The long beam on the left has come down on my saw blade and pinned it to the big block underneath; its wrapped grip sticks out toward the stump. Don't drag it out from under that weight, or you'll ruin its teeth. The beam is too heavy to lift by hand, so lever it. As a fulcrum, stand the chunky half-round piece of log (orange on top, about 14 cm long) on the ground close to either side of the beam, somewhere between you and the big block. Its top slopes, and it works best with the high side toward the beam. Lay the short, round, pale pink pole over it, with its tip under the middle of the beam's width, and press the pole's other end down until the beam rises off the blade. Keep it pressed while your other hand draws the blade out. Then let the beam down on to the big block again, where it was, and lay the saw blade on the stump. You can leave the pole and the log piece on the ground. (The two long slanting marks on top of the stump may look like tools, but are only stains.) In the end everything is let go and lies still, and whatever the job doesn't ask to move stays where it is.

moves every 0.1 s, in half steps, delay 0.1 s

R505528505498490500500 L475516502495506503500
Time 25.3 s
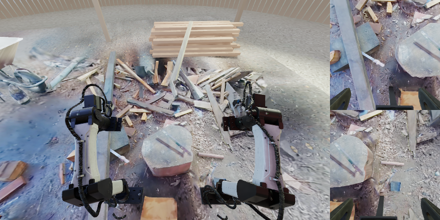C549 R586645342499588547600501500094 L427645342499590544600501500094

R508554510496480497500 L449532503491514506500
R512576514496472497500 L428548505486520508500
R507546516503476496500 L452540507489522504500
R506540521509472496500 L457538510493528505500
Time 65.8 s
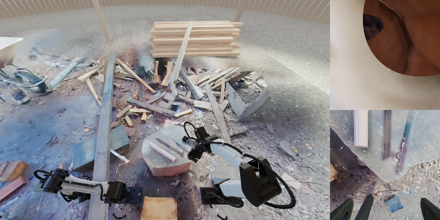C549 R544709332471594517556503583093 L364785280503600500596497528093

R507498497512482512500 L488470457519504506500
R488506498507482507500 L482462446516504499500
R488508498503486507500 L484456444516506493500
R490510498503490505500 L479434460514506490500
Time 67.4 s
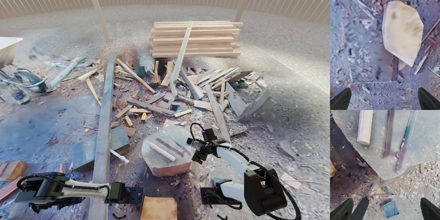C549 R546708331463591519549502587093 L352752272505600508597494524093

R499500506 L496414544509494498500
R499500504 L507414548509492496500
R499502504 L510408555509492494500
R499502504 L516410570510490500500
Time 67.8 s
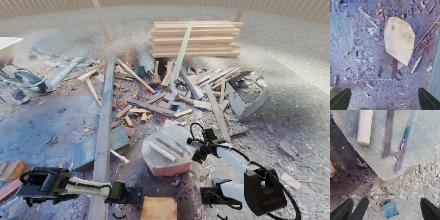C549 R546708331463591519549501587093 L350741277504600508597494525093

R499502504 L522418579512486502500
R499500504 L535430584512484502500
R499500506 L549444586512482500500
R499500504 L553452585512478500500
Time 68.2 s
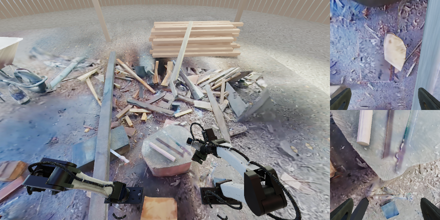C549 R546708331463591519549501587093 L351731288499600510596498527093

L550452584511478504500
L531460563511480504500
L523458563513480508500
L522458569512478510500
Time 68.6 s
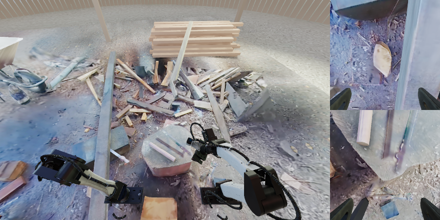C549 R546708331463591520549501587093 L358726300498599511595498532093

L528454578514478513500
L518458566512484510500
L522462559512480512500
L530466558512478510500
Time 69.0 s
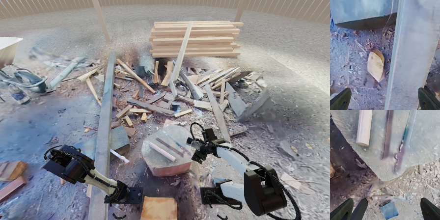C549 R546708332463591520549501587093 L364722310494599513593500537093

L543462567510478512500
L550462568510478512500
L552466560512476514500
L556472549512474512500
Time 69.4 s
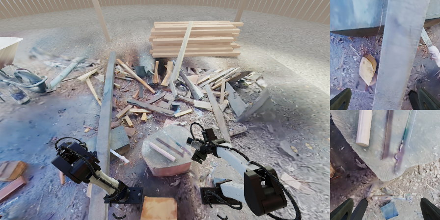C549 R546708332463591520549501587093 L373718321491598516590501543093

L535476533510478510500
L534476537510478512500
L537476541510476512500
L554474549510478512500
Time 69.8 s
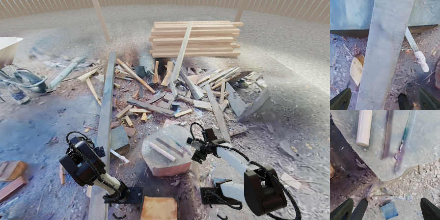C549 R546708332463591520549501587093 L382716327488598517587502549093

L537476539512480510500
L534476537512478512500
L540476538512476512500
L554474547512476512500
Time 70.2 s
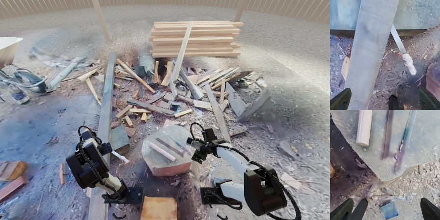C549 R546708332463591520549501587093 L392715333485597518585503553093

L539476540512480510500
L534476537514476511500
L538478537512474510500
L552474546514474513500
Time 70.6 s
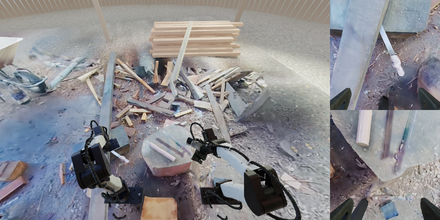C549 R546708332463591520549501587093 L402714339482597518582505557093

L537476539514478511500
L536474535514476511500
L540472536514474511500
L557470545516476511500
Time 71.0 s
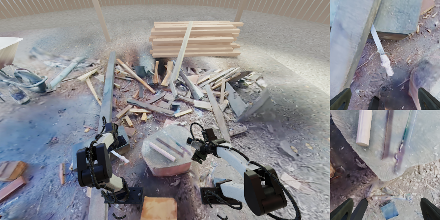C549 R546708331463591520549501587093 L412713344478596519578506562093

L538472537515480509500
L538478525511476508500
L544488514509474508500
L567492514506476509500
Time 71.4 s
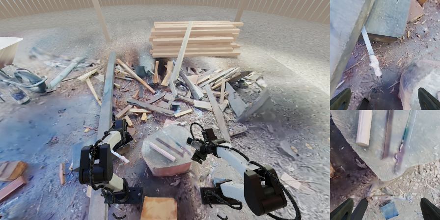C549 R546708331463591520549501587093 L422711350474594524575504566093

L549494511505480507500
L543492510507478507500
L547492509506476509500
L563492510508478510500
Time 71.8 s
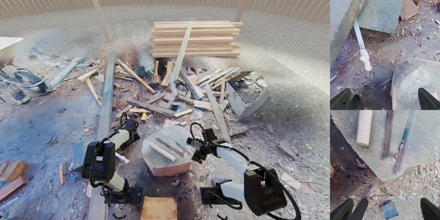C549 R546708331463591520549501587093 L434711352471593524571504570093

L549494509506482509500
L544494506506478509500
L548494507506476509500
L563494510506476511500
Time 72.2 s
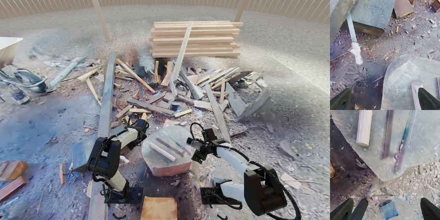C549 R546708331463591520549501587093 L446711353469592525567503574093

L548494505506482509500
L542494502506480511500
L545496500504478511500
L560496505506478513500
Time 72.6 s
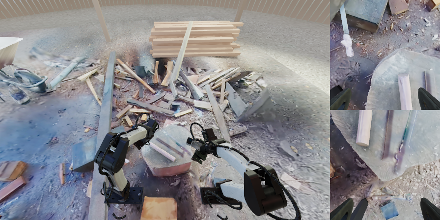C549 R546708331463591520549501587093 L458712355466591525563502577093

L542496502504484511500
L529504497504484511500
L517512495502484513500
L522516500502486513500
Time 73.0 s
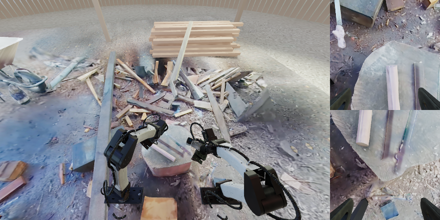C549 R546708331463591520549501587093 L468713356465590525560501580093

L519512497500490510500
L511510498502492511500
L500510498500492510500
L500514498500494510500
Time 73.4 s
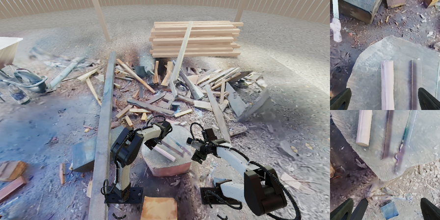C549 R546708331463591520549501587093 L473716356464590525558501582093

L498512498500496510500
L498510498500498510500
L500508502502498509500
L501508504502498509500
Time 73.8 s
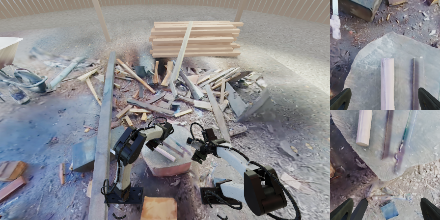C549 R546708332463591520549501587093 L474719355463590523557502582093

L503508505502498509500
L501504506505498507500
L497500508505498507500
L493496507505498507500
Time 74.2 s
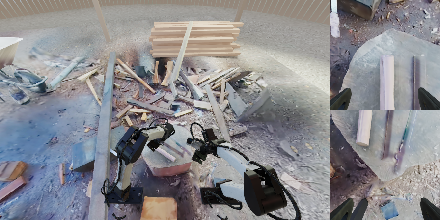C549 R546708332463591520549501587093 L476721355462590523557503582093

L493496507505498507500
L492496509505498507500
L492496509505498507500
L492496509505498507500
L493496507505498507500
L493496507505498507500
L493498507503498507500
L495498505503498507500
